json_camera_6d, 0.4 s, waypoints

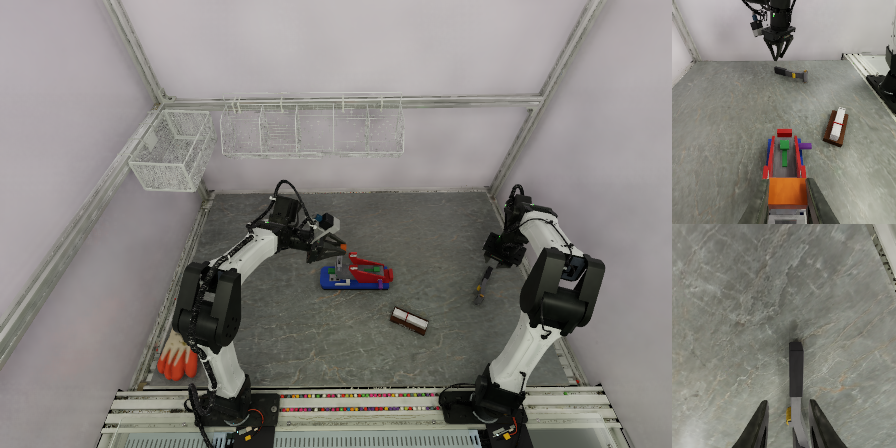R 483 117 931, 5 56 83, 81 46 -36, 30. L 14 66 834, 95 22 25, -1 78 -63, 25. Camera 881, -1 -63 -78
{"right": {"position": [0.483, 0.117, 0.931], "rotation": [0.579, -0.689, 0.435, 0.814, 0.456, -0.360], "gripper": 0.030}, "left": {"position": [0.014, 0.066, 0.834], "rotation": [0.326, -0.590, -0.739, -0.014, 0.778, -0.628], "gripper": 0.025}}

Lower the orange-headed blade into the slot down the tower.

{"right": {"position": [0.476, 0.142, 0.937], "rotation": [0.573, -0.577, 0.582, 0.818, 0.448, -0.361], "gripper": 0.031}, "left": {"position": [0.011, 0.070, 0.840], "rotation": [0.329, -0.591, -0.737, -0.009, 0.778, -0.628], "gripper": 0.000}}
